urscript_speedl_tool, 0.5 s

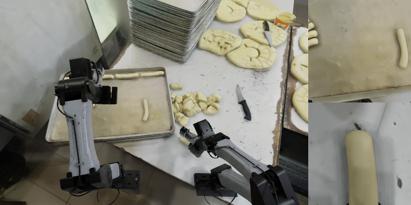R 187 878 259, -22 96 19, 68 1 74, 24. L -213 576 378, 3 88 48, 100 -1 -3, 95. Camera 894, -1 86 52, 100 1 0

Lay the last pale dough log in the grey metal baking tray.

speedl(in_tool([0.125, 0.009, -0.175, -0.04, 0.01, 0.16]), a=5) # right
rq_move(202) # right
speedl(in_tool([0.000, 0.000, 0.000, 0.00, 0.00, 0.00]), a=5) # left
rq_move(0) # left
